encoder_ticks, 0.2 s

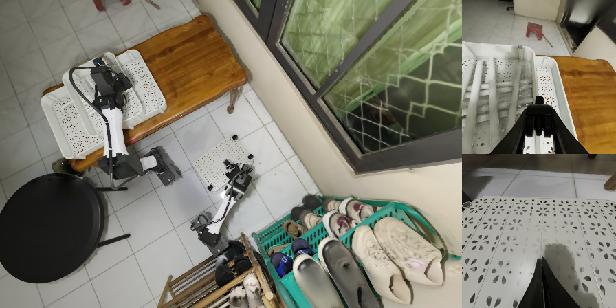R joints 22 170 78 23 -51 -61, 316 42 72, -9 81 -58, 100 8 -4, 0. L joints 65 74 74 -36 -4 -14, 148 591 615, 27 78 -57, 96 -22 16, 31. Camera 236 -124 1402, 12 16 -98, 79 -62 0
2302,3979,2930,2305,1463,1353,0,2792,2891,2895,1643,2005,1894,31

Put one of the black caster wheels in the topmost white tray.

2308,4005,2929,2303,1522,1355,0,2830,2931,2923,1678,1993,1912,0
